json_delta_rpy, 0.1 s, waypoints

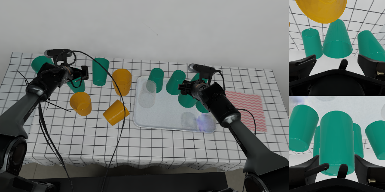R 396 -222 172, 57 -7 -82, 13 99 1, 63. L 437 273 149, 56 8 -82, -16 99 -1, 99. Camera 5 10 838, 45 -5 -89, 4 -100 8

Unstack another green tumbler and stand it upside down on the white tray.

{"right": {"position": {"x": 7.5, "y": -6.1, "z": -48.5}, "rotation": {"roll": -0.4, "pitch": -0.1, "yaw": -0.1}, "grip": 0.23}, "left": {"position": {"x": 6.6, "y": 2.1, "z": -39.9}, "rotation": {"roll": 0.1, "pitch": -0.2, "yaw": 0.2}, "grip": 1.00}}
